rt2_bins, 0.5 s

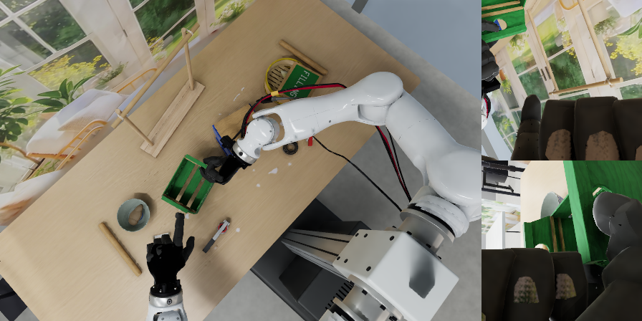R 485 64 148, 68 13 -72, 24 -97 5, 6, tips 5 -143 172, 4 -172 178, 3 -140 115, 13 -136 104, 23 -130 90. L 396 249 266, 25 -62 -75, 76 -35 54, 63, tips -47 116 185, -45 199 187, -9 137 114, 2 136 103, 13 133 91. Camera 287 129 1130, 12 -16 -98, -75 -66 1

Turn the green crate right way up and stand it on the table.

0 136 137 115 124 115 153 255 128 128 128 128 128 128 128 128 128 128 128 128 128 128 128 128 128 128 128 128 128 78 128 128 128 128 128 128 128 128 128 128 128 128 128 128 128
